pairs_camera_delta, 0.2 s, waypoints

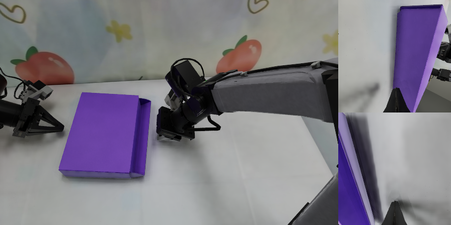R -23 67 577, -54 47 70, 84 30 44, 0. L -297 39 550, 77 32 56, 64 -44 -63, 0. Camera 541, 6 -53 -85

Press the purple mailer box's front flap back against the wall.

R: position x=-42 y=-13 z=-14 rotation rx=+1.3 ry=-0.1 rz=+0.7 | L: rotation rx=-0.2 ry=-0.3 rz=-0.2
